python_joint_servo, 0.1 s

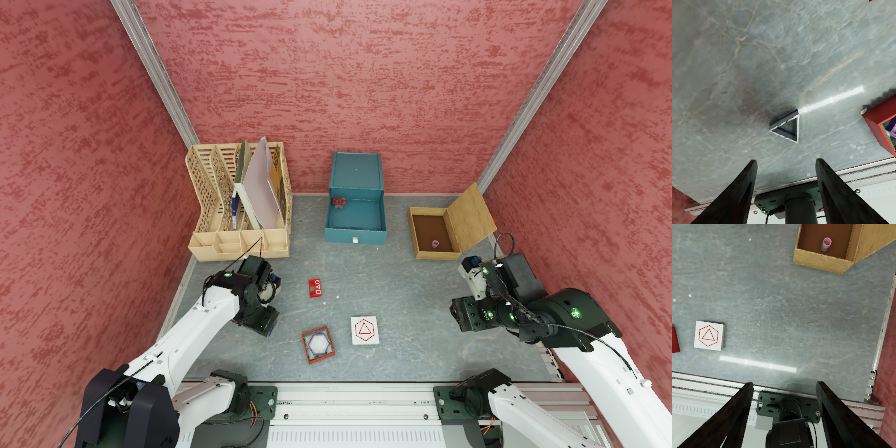R joints 20 52 64 -80 3 8, 169 -258 209, 37 6 -93, 19 -98 2, 63. L joints -13 70 45 -64 0 9, 177 264 71, 1 -1 -100, -38 -93 1, 63. Camera -47 59 799, 63 -1 -78, 0 -100 1
right.servo_j([0.344, 0.900, 1.114, -1.398, 0.061, 0.134])
right.gripper.move(0.063)
left.servo_j([-0.227, 1.219, 0.782, -1.112, 0.005, 0.161])
left.gripper.move(0.063)

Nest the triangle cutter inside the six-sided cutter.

right.servo_j([0.176, 0.853, 1.122, -1.365, 0.017, 0.036])
left.servo_j([-0.227, 1.224, 0.785, -1.122, 0.005, 0.160])
left.gripper.move(0.064)
